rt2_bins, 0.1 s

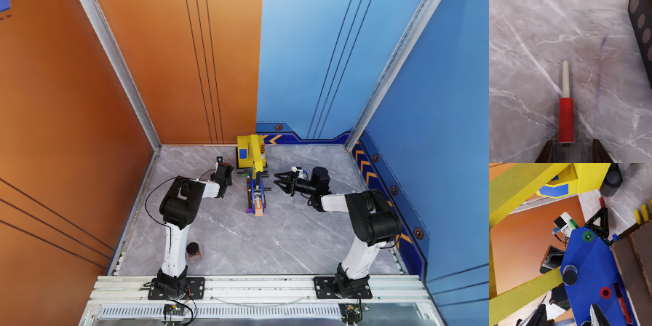R 396 -89 151, 42 90 -13, -27 -2 -96, 36. L 513 174 20, 78 8 -62, 9 -100 -1, 33. Camera -128 55 874, 65 0 -76, 0 -100 0

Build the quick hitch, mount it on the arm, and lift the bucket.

0 128 128 128 128 128 128 158 129 127 127 128 128 128 168
